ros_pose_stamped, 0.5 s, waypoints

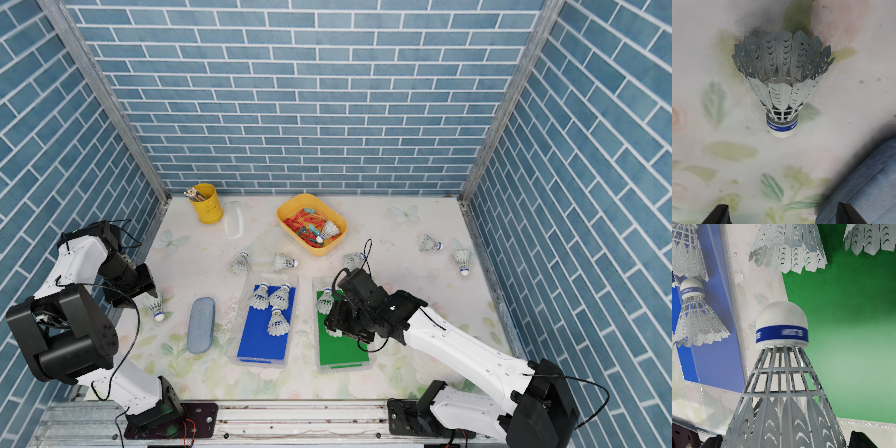R 181 -83 133, 22 46 -86, -15 -86 -49, 61. L 259 427 111, -4 -4 -100, 58 -82 1, 50. Camera -121 -67 881, 64 -1 -77, 0 -100 1
right_pose: {position: {x: 0.1806, y: -0.0834, z: 0.1334}, orientation: {x: -0.960, y: 0.098, z: -0.089, w: 0.246}}
right_gripper: {position: 0.0613}
left_pose: {position: {x: 0.2592, y: 0.4272, z: 0.1109}, orientation: {x: 0.953, y: 0.303, z: -0.024, w: 0.015}}
left_gripper: {position: 0.0497}

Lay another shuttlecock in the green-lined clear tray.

right_pose: {position: {x: 0.1830, y: -0.0784, z: 0.1361}, orientation: {x: -0.954, y: 0.097, z: -0.100, w: 0.267}}
right_gripper: {position: 0.0595}
left_pose: {position: {x: 0.2552, y: 0.4244, z: 0.1109}, orientation: {x: 0.952, y: 0.302, z: -0.037, w: 0.016}}
left_gripper: {position: 0.0486}
